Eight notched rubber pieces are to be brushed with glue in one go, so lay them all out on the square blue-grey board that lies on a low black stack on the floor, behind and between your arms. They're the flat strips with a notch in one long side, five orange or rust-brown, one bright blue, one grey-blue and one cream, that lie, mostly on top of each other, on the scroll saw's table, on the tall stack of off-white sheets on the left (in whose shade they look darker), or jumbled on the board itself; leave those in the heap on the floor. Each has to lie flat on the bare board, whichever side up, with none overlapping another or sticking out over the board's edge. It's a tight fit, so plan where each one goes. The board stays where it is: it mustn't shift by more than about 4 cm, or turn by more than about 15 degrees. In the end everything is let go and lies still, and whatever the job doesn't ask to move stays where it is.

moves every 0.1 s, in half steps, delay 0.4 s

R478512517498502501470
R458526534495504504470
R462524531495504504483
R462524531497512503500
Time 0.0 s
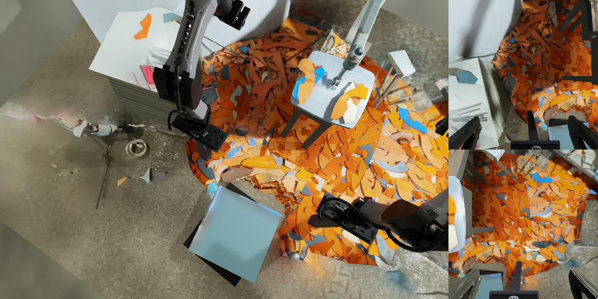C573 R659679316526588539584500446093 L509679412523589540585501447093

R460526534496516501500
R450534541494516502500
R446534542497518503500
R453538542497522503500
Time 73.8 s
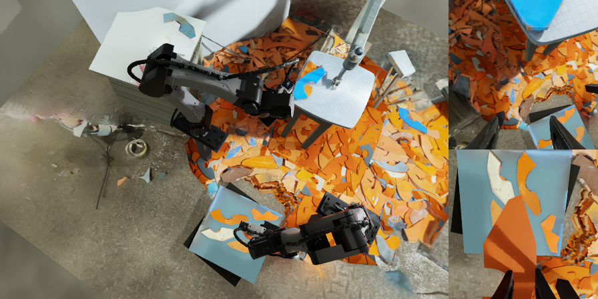C573 R538790250475596513538497593024 L545722354536588532566500425055

R456556441495468504490 L557484534492496502500
R460558439497468503490 L558486536492496502500
R462558439497468503490 L558488538492496502500
R464558438496466501490 L561488541492496502500
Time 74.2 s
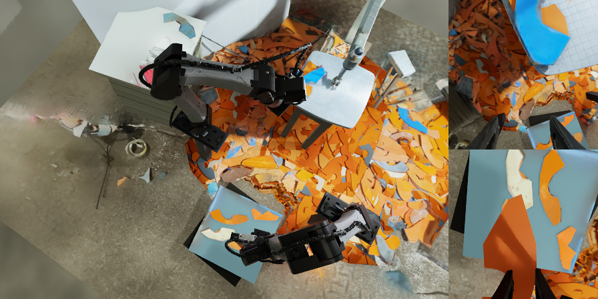C573 R532801243475596509524497597024 L552719361532589533570501429055

R466560439496466501490 L564488543492494502500
R469558443498466501490 L564490543490494503500
R479552446497468499490 L559494540490496503500
R488540456499472498490 L547496529492498501500
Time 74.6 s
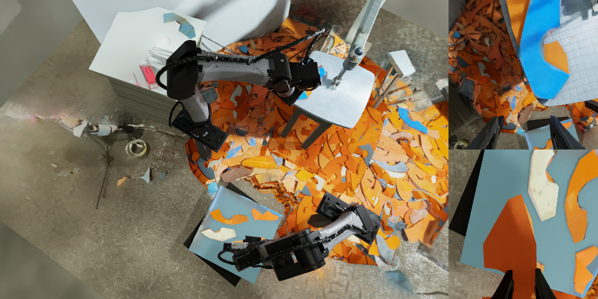C573 R526813236476597504510498600024 L560717369529590534574502433055

R492528463499478498490 L538500519492500501500
R494522468499480498490 L534500514492500501500
R496522474500486500490 L528500508492500501500
R502522479500490500490 L520502504494502500500
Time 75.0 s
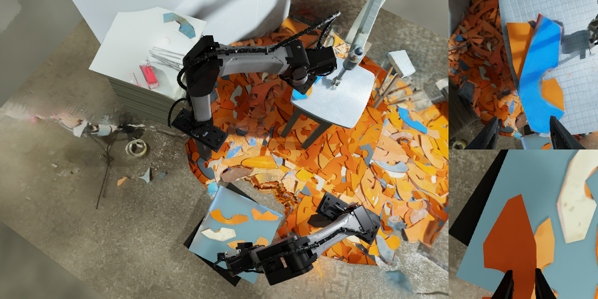C573 R521824229476597500495499600024 L569715377526590534577502437055

R505520484500494500490 L513504496494502500500
R506518486 L513504496494502500500
R500514485 L513504496494502500500
R497512484 L513504496494502500500
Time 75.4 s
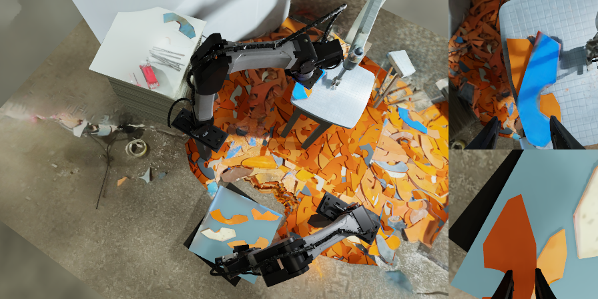C573 R519828227476597498488499599024 L572714381525591534578502438055

R496512482497496503490 L511504496
R497508484497496503490 L508504498
R497502484497496503490 L504500499
R495496483497496505490
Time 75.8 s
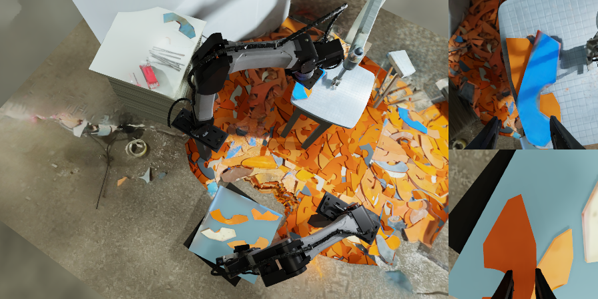C573 R520832227478597499487498599024 L572714380524591533578502437055

R490494482497496505490
R490494482497496505490
R492494482497496505490
R495494485
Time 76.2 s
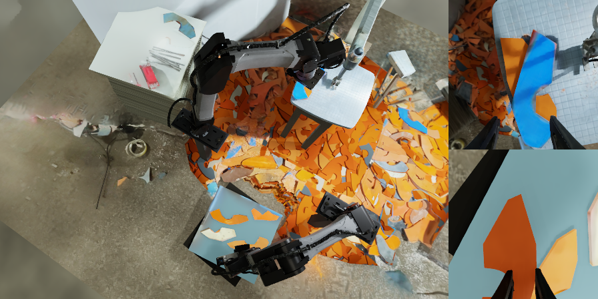C573 R521834227479598499487498599024 L574715380525592531578500437055

R496496489
R496496495
hold
hold
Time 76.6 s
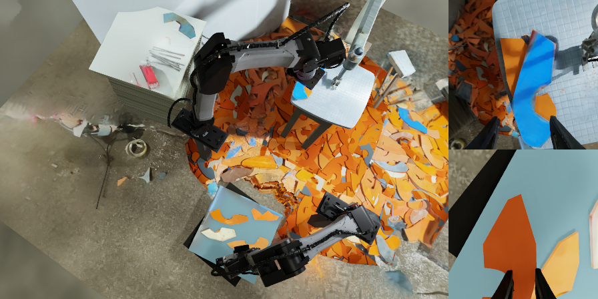C573 R520834226477597498486498599024 L574715380525592531577500437055

hold
hold
hold
hold
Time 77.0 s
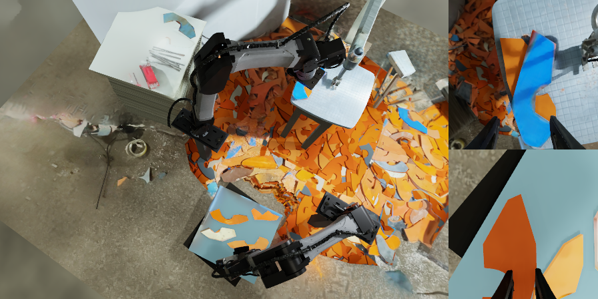C573 R520834225477597498485499599024 L574715380525592531577500437055

hold
R499504498500502500490 L499516503
R498508494 L499528504
R498510492500504500490 L499538504
R499512492 L499536503
R507518496 L501530502
R515524500 L503526501
R513526502 L500528500
R511526503 L500530500
R509524501 L500530500
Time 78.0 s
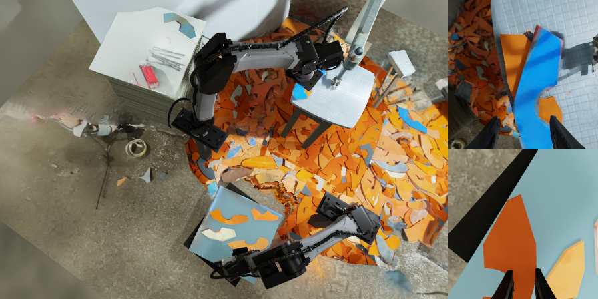C573 R518833223475597497485499599024 L573718380524592531578501437055

R511522501 L500528500
R511520501 L500522500
R509516501 L500516500
R509514501 L500512500
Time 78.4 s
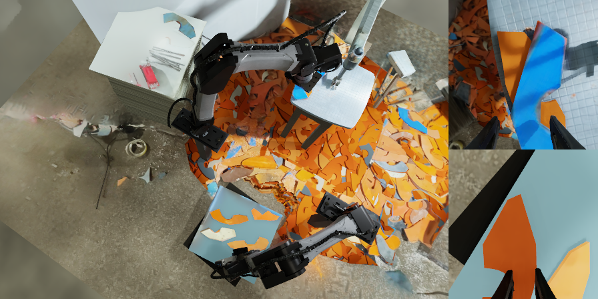C573 R518835223475597497485499599024 L573721380524592531578501437055

R508512499 L498512501
R509512501 L497512499
R509510501 L497512499
R507506502 L497510499
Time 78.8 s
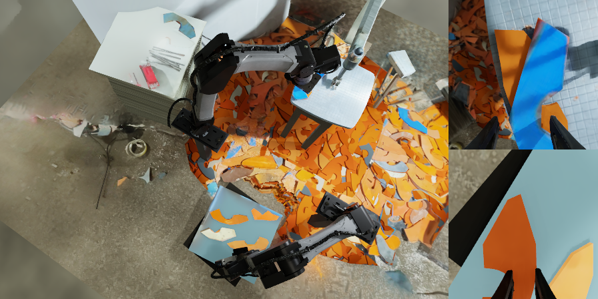C573 R518837223476597497485499599024 L573722381525592531578500437055

R503504501 L499508498
R500500500
hold
hold
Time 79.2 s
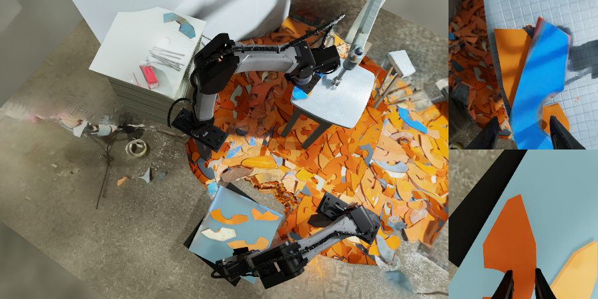C573 R519838224476597497486499599024 L573723381525592531578500437055

hold
R503500501500500500518 L500502500499498498460
R503500501500500500518 L500500500499498498460
R503500501500500500516 L496500499500498500462
L496500499501498502466
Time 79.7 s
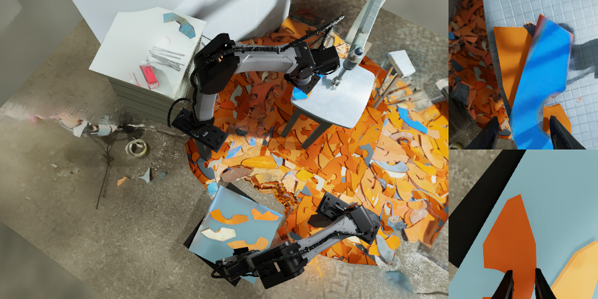C573 R519838223476597497486500599024 L573724381525592531578500437055

L496500499501498502466
L496500499501498502466
L496500501
L496500501
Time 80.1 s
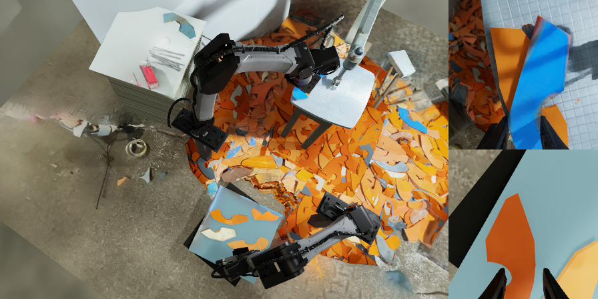C573 R519838223476597497486500599040 L574724381526592531578500437035

L496500501
R496498499 L496500501
R497498499 L496500501
hold
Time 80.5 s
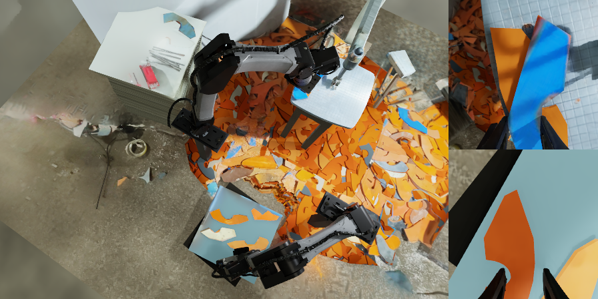C573 R520838224477597497486499599040 L574724381526592531578500437035

hold
R486488494499500503500 L499494503
R475476487497500505500 L498490501
R472466486496500508500 L498476501
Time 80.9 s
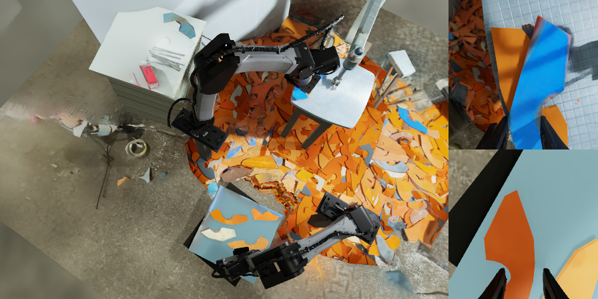C573 R520838224477597497486499599040 L574724381526592531578499437035

R468456485496500508500 L498464501
R473444488498500507500 L503446501
R475434487497500505500 L509432501
R482426497499506503500 L506438487502504493490
R490422507498510501500 L495454472504506492490
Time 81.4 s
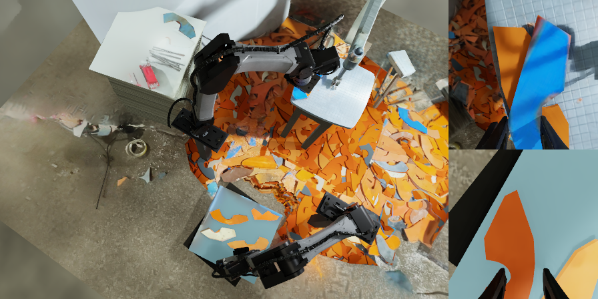C573 R520838224477597497486499599040 L573723381523592531579501438035

R499414517500518500500 L482466455506508492490
R502408525499522498500 L476460445506508487490
R505404528502526499500 L470458440506508486490
R503402530503528501500 L470462445505506484490
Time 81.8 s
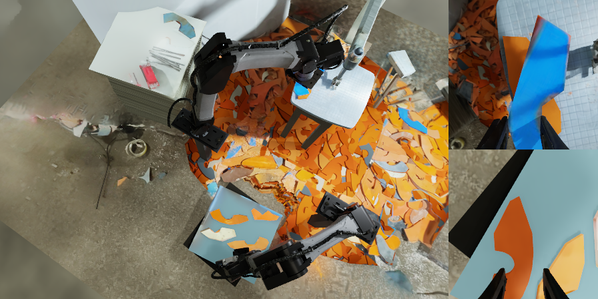C573 R519831223476597497487500599040 L572717381522592532579502439035

R509404535503530501500 L464472446504506486490
R512408538503532501500 L462478445505506488490
R517408539503532503500 L457482444503506489490
R518408538503534503500 L455486443502504487490
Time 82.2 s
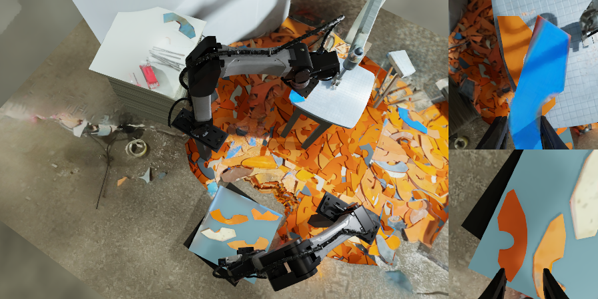C573 R523819225478597498495501600040 L568714372525591534576503435035

R523406539504534505500 L451494444501504489490
R523406541502536506500 L448498443499504490490
R526408542504536505500 L448502443499504490490
R517432534504528505500 L462500460497500490490
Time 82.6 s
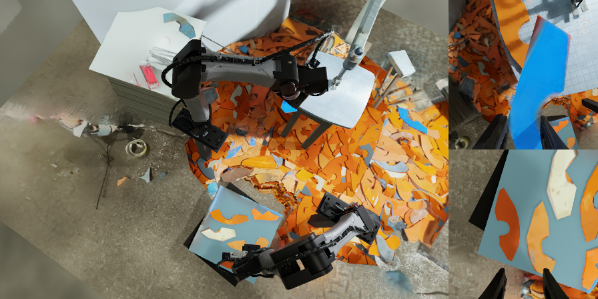C573 R527806230478597501509500600040 L560713363528590534573503432035

R518434538504528505500 L462504460497500490490
R528432543505530503500 L459510458496500493490
R537420551505534503500 L450518449496502493490
R519434540506526505500 L464510461496502493490
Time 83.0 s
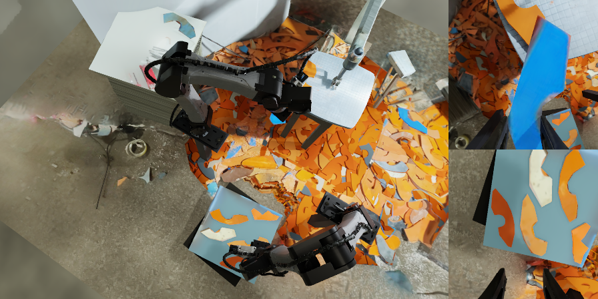C573 R532793234476597504523501597040 L551715353531589533571502429035

R520438544506528505500 L465514463494500494490
R531440551507530502500 L464520459494500494490
R543430562506532500500 L453528450492502496490
R528440548507526502500 L464518461492502496490
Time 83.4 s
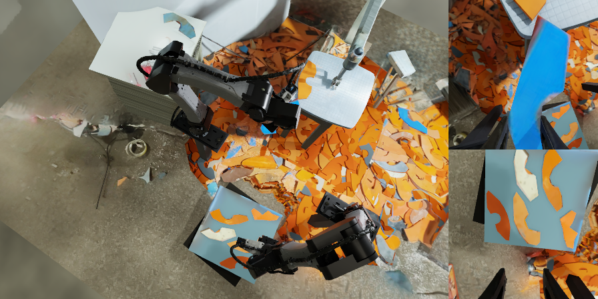C573 R537783238475597507535502594040 L544718345533589532569501427035

R527442550507526502500 L468520464492500496490
R535444558508528499500 L468526458492500496490
R547436569508532498500 L458538448491502499490
R545428574506534500500 L462542445489502499490
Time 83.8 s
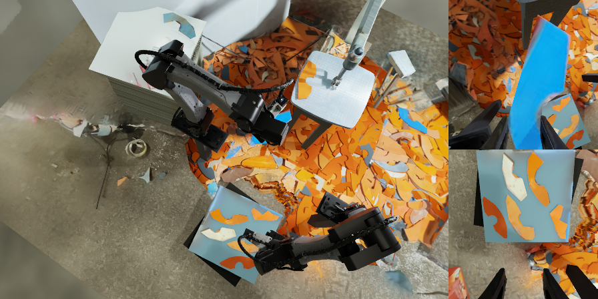C573 R541774243474596510546503589040 L537723338533590529566500425035

R545432576508534498500 L468544445489500499490
R550438578509532495500 L471548442487500500490
R551442582508530493500 L474550439487502500490
R554444584508530491500 L476552438486502502490
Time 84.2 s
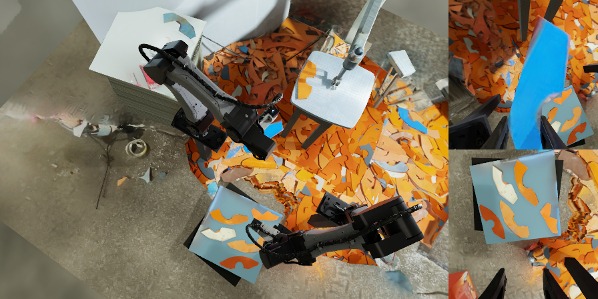C573 R545765249474596513557504582040 L531728332533590527564500423035

R552444584508530491500 L478552438484502503490
R551446582507528489500 L480554437485504505490
R547446582506526492500 L482556436485504505490
R543442581506524492500 L483556434485504505490
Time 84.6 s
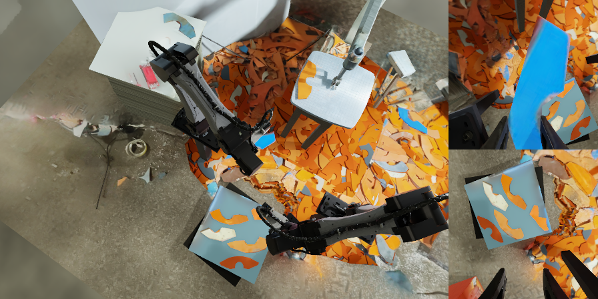C573 R549755259475595517570506572040 L526736324532591526562500422035

R536440579505520494500 L488556435485506505490
R533440578504518492500 L490556434487506504490
R532442576502516493500 L492556435487506504490
R531444576500516494500 L494558435487508506490
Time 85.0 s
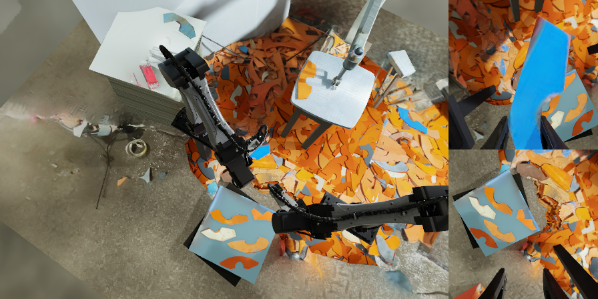C573 R556748272480596522581504558040 L522745317531592524560501420035

R530446574498514494500 L496556434487508506490
R528448575498514494500 L498556434489508506490
R526448574498512494500 L503554430489510504490
R524452574498510494500 L507552424487510504490
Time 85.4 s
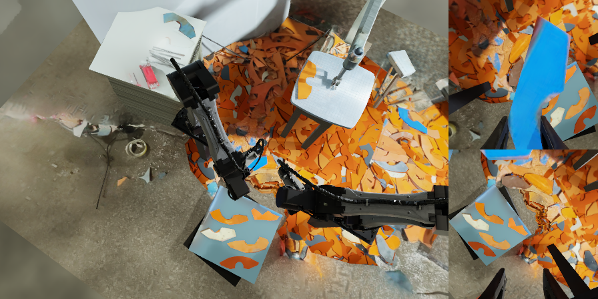C573 R560740285485596525589502545040 L521754310530593522557501418035

R524456574496510493500 L511550423486510502490
R522458575496510495500 L512550425489510504490
R520458576494510495500 L512552427489512504490
R520460576495510497500 L511552429490514503490
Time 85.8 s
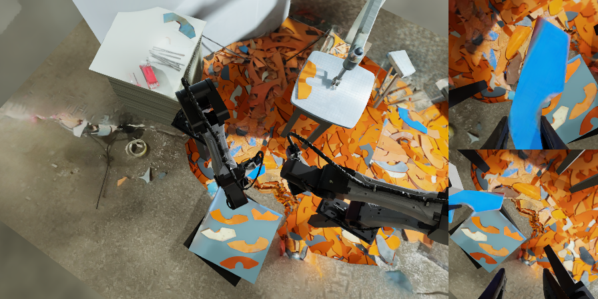C573 R563733298490596527594501533040 L520764304529593523554504416035

R518462576495512497500 L512552431491514505490
R518462576497512497500 L514554431493516504490
R516462577497510497500 L516554432493516504490
R517464579497510497500 L517556434495518504490
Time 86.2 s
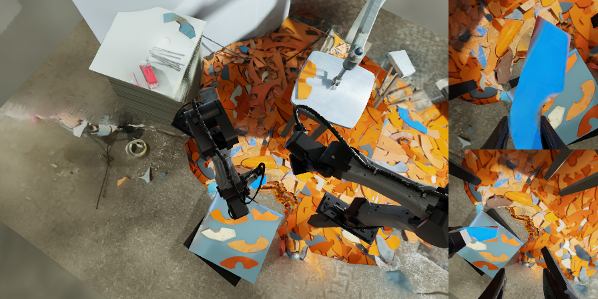C573 R566728311494596526597500523040 L523773296529593521552503415035

R517466581495512497500 L515556436495518504490
R517470579495512497500 L515556436497518503490
R517470579495512497500 L518556438496518501490
R517472579497512499500 L519558440496518501490
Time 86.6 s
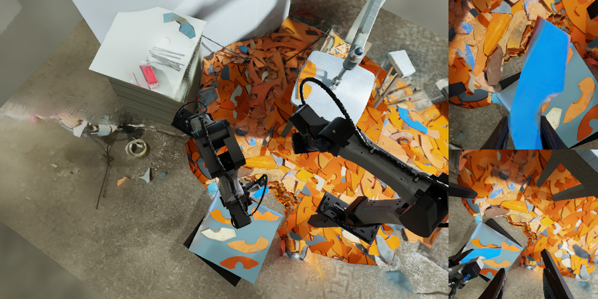C573 R568723325497597525599499513040 L525782289530593520549503413035

R517472579497512499500 L520558443498518501490
R519476578497512499500 L522558443498518501490
R517478579496510499500 L524558442499518498490
R517480579497510499500 L524560444499520498490
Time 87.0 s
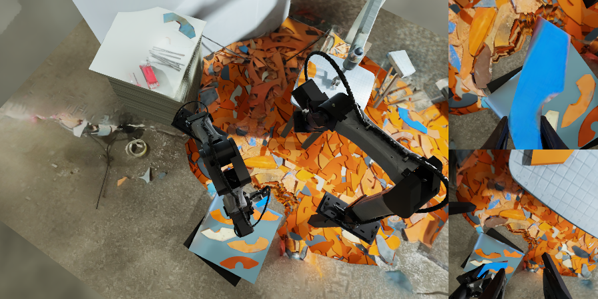C573 R569720340500597524600499504040 L528792281530593519544503410035

R517482579497510499500 L523562447499520496490
R518486576497510499500 L522564449499520496490
R518488576497510499500 L522564449499520496490
R518492576499510498500 L522566445498520494490
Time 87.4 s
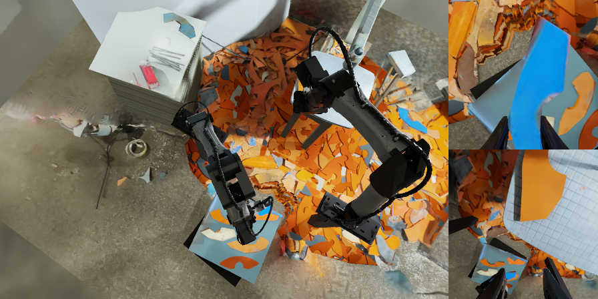C573 R570717354501597524600500496040 L532802274532593517539503408035

R519494574499510496500 L520566445498520494490
R517496547499508496500 L514546458499518496490
R519498540499508496500 L510540465499518496490
R521498533499506496500 L509536468499516496490
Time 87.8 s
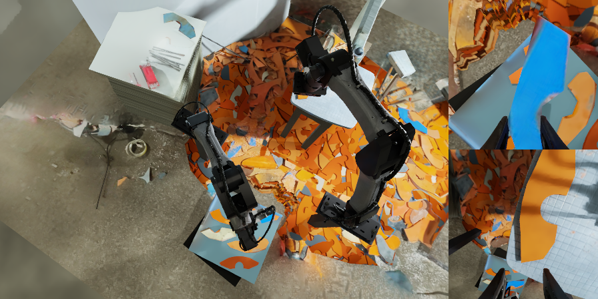C573 R571716369502597525599500489040 L535813267534593515534503406035

R521496540501508496500 L511538463496516495490
R522498529501506496500 L505530471497514497490
R523500512498504494500 L502526480499510498490
R521498500496504495500 L501524485499508498490
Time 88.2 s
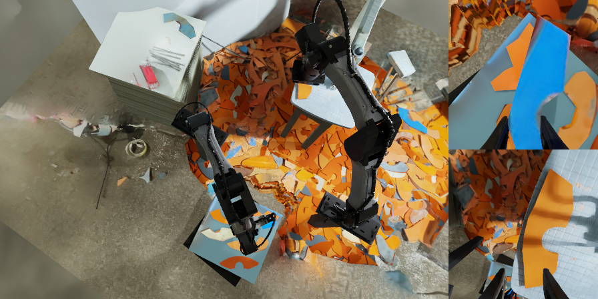C573 R571716379503597526599501486040 L538822262537592513528502404035

R518494498 L501524485499508498490
R517494501 L499522490499508498490
R519496500 L499522490500508500490
R518496503 L500520487499508498490
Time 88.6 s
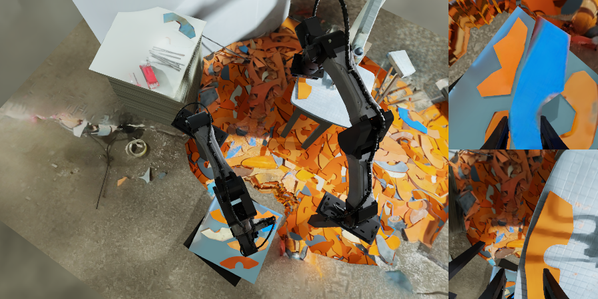C573 R571716383503596527599501484040 L539827260538592511526501403035

R516498503 L501520485497506499490
R511498503 L500516487497506499490
R506502498 L500510487498506501490
R500500500 L500506487498506501490
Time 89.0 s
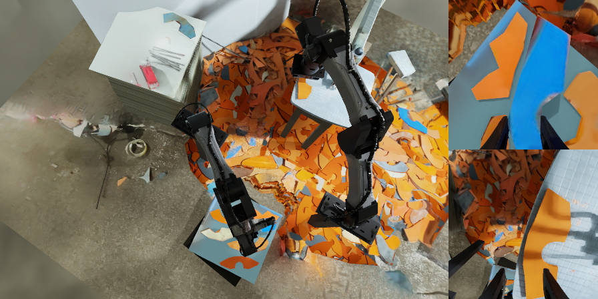C573 R572716383504597526599500484040 L539830260538592511525501403035

L500504487498506501490
L499504490500506500490
L499504490500506500490
L499504492500506500490
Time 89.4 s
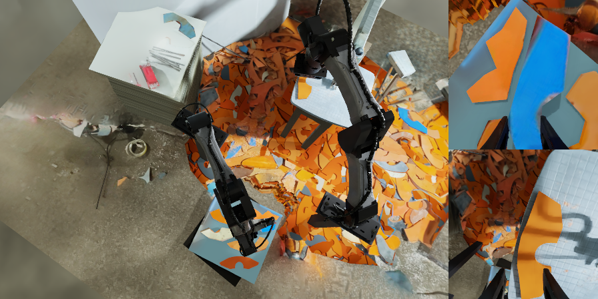C573 R574716383505596526598499483040 L539832260539592511525501403035

L498502494
hold
hold
hold
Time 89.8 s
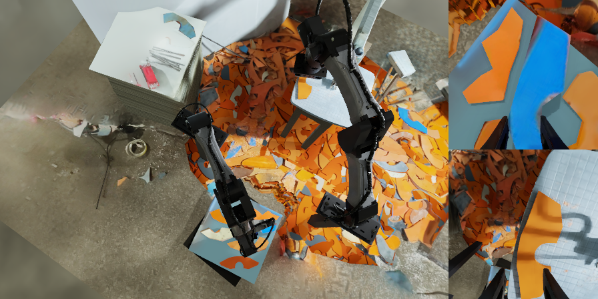C573 R574716383506597526598499483040 L539832259539592510524500403035

hold
hold
hold
R501516497 L496506501
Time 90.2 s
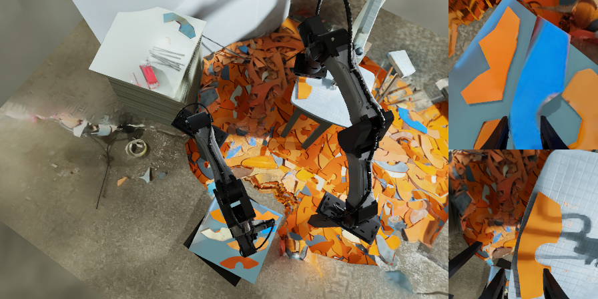C573 R574716383506596526598499483040 L539833258539592510522501403035

R504528499 L494510502500502500490
R503534497501502502500 L494512502
R501504504509502503500 L494510502
R499482511514502506500 L497510499
R499484509512502505500 L501508497
R501490508512502505500 L501510497
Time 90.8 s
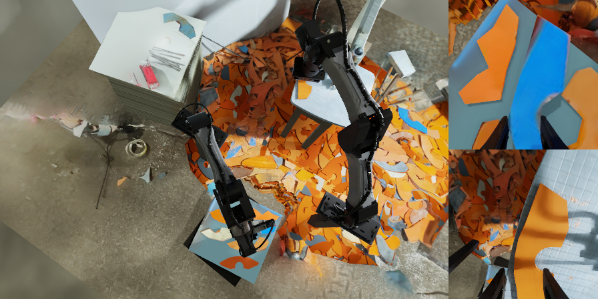C573 R574722382508598521598496483040 L538833258539591509522501402035

R501494504509502503500 L500510500
R501500504508502504500 L500512500
R501504504505500503500 L500510500
R501504504 L500506500
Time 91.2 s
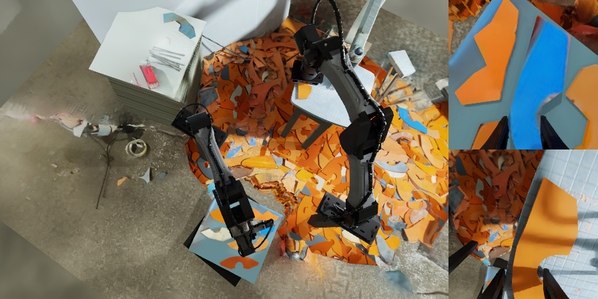C573 R574725382507597522598497482040 L538835258539591509521501402035

R501504502
R501504502
R502504499
R502504499
